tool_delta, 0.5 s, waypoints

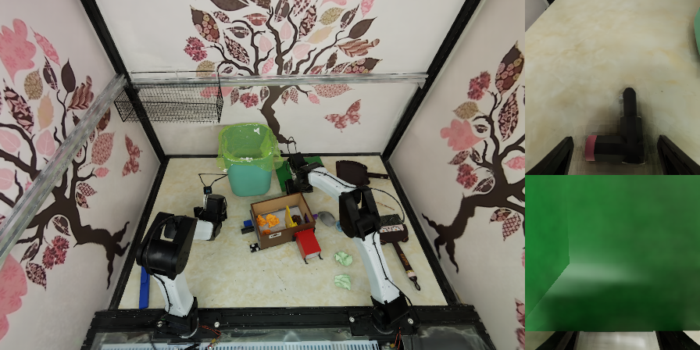R 142 874 643, -7 93 36, 98 0 18, 68. L -236 859 539, -30 61 73, 95 14 27, 79. Camera 889, -1 76 64, 100 1 0

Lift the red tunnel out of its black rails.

R526535419513503477501 L550551412496495487507
